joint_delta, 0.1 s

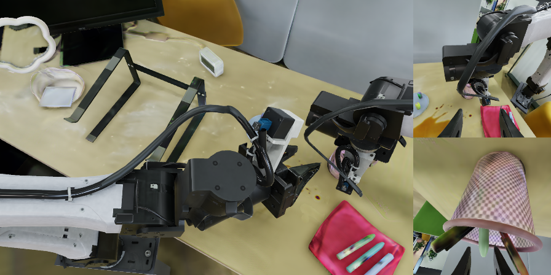R joints 59 115 93 -77 33 -95, 259 -150 116, 39 -39 -84, 45 87 -19, 24. L joints -81 66 45 4 -24 -25, 127 35 277, 54 -81 -24, -75 -59 30, 41. Camera -75 148 695, 48 8 -87, 9 -100 -4

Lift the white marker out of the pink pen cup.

R493496476528484484501 L500500500500500500501
